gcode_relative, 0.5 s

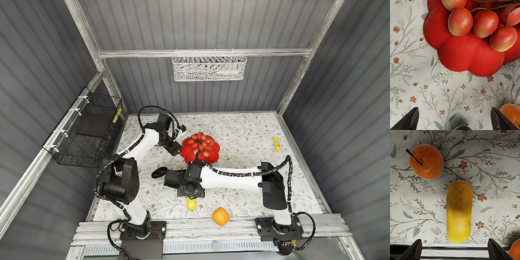R 137 90 107, 21 5 -98, -3 -100 -6, 72. L 368 173 130, 27 -27 -92, -74 -67 -2, 77. Camera -131 68 860, 65 -1 -76, -3 -100 -1

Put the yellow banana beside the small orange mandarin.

T1 G91 G1 X-3.1 Y2.5 Z-0.3 A0.2 B0.6 C-1.2 S72.7
T2 G91 G1 X0.0 Y0.0 Z0.0 A0.0 B0.0 C0.0 S77.5
